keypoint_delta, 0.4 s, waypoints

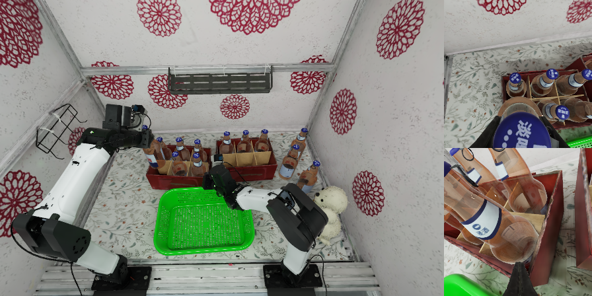R -78 730 496, -52 46 72, 84 44 32, 0. L -298 543 545, 12 69 72, 99 0 -16, 42. Camera 865, -1 74 67, 100 1 0

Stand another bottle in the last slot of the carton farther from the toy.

R502508499504511495504510495 L500518505457503504540503490
